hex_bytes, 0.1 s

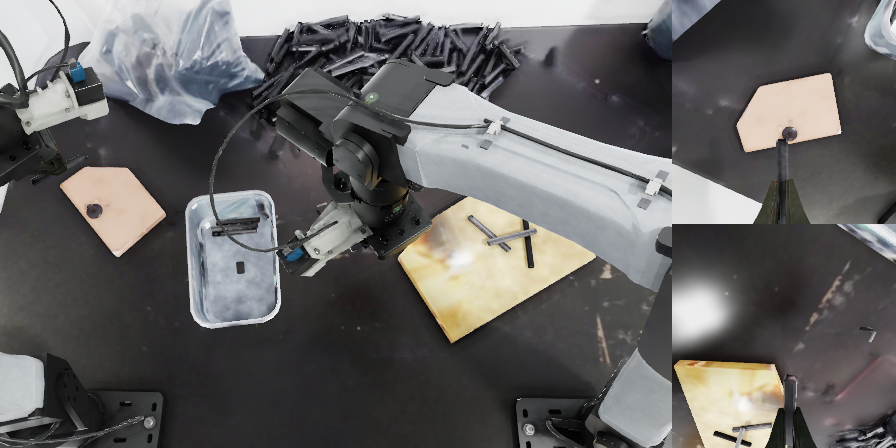R 34 604 238, 2 100 2, -55 -1 84, 7. L -347 584 319, 17 98 6, 54 -4 -84, 6. Camera 706, -2 92 38, 100 2 0

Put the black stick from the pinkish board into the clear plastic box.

9168A77ED7FE80D8AAFFF7FE80580D800800800FFF
